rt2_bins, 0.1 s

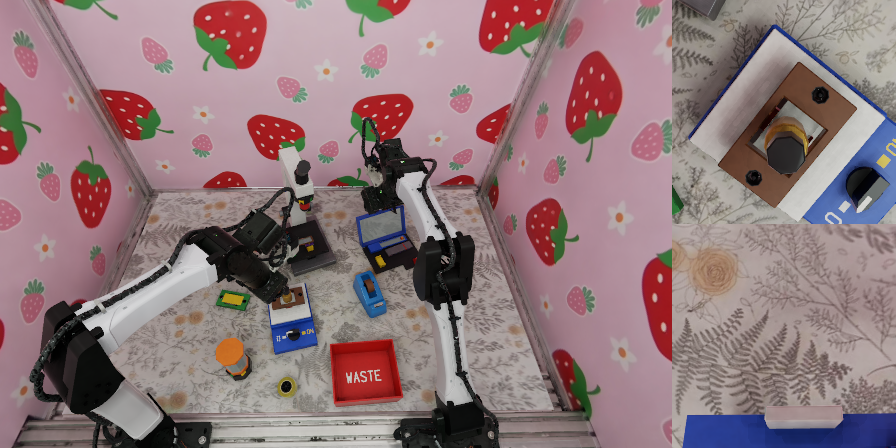R 551 -189 142, 42 17 -89, 36 -93 -1, 61. L 277 76 164, 25 -20 -95, -64 -77 -1, 46. Camera -141 -67 884, 64 -1 -77, -2 -100 -1

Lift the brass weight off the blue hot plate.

0 128 128 128 128 128 128 89 131 125 122 126 126 128 131
